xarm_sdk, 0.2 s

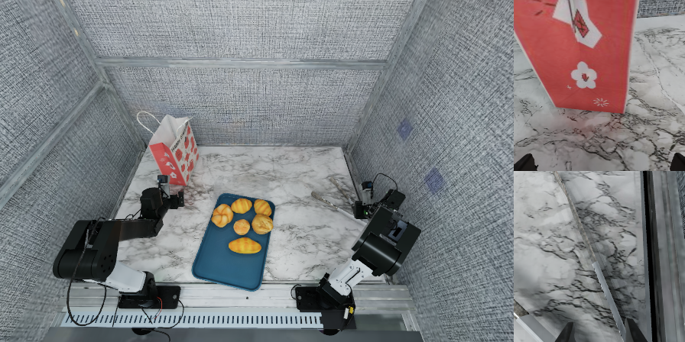R 341 -500 56, 66 5 -75, 4 -100 -4, 35. L 394 306 86, 90 3 -44, 0 -100 -6, 95. Camera -125 -66 878, 62 0 -78, 0 -100 0
right.set_servo_cartesian([340.8, -499.8, 56.1, -177.1, -41.6, 0.2])
right.set_gripper_position(311)
left.set_servo_cartesian([393.5, 306.0, 85.8, -172.3, -63.4, -6.7])
left.set_gripper_position(850)

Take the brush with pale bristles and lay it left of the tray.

right.set_servo_cartesian([349.3, -508.2, 68.1, -179.4, -43.6, 1.7])
right.set_gripper_position(301)
